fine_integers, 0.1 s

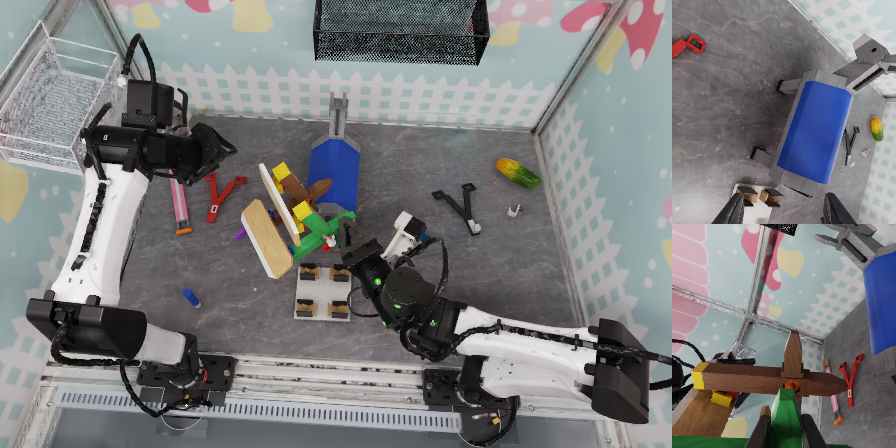R 219 -20 297, 87 50 1, 18 -31 -93, 18. L 345 227 312, 54 -38 -75, 31 -74 59, 45. Camera -145 -12 944, 49 2 -87, 6 -100 1
21897,-2002,29745,-15790,5635,-10996,1751,34533,22667,31192,24420,6391,6219,4538

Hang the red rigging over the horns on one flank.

23392,-4251,34511,-17182,3224,-14861,0,37550,26712,23332,28177,4378,4323,4396
